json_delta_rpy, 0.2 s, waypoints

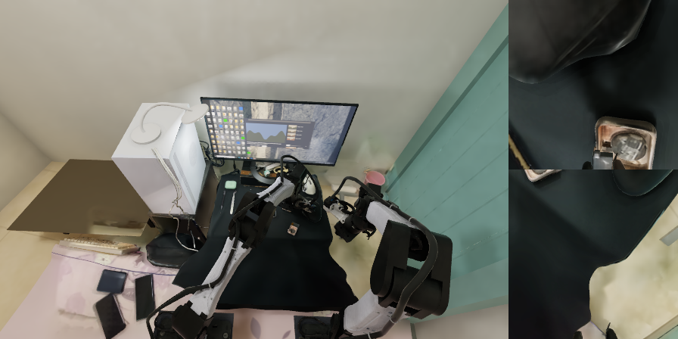R 312 -261 154, 20 16 -97, 63 -77 0, 12. L 493 -111 40, 23 -15 -96, -87 42 -27, 10. Camera -41 24 930, 63 3 -78, 3 -100 -1

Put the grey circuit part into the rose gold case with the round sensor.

{"right": {"position": {"x": 0.2, "y": 0.1, "z": -0.2}, "rotation": {"roll": 0.1, "pitch": 0.0, "yaw": 0.0}, "grip": 0.12}, "left": {"position": {"x": -6.1, "y": 5.0, "z": -19.3}, "rotation": {"roll": 1.2, "pitch": 1.5, "yaw": 1.0}, "grip": 0.07}}
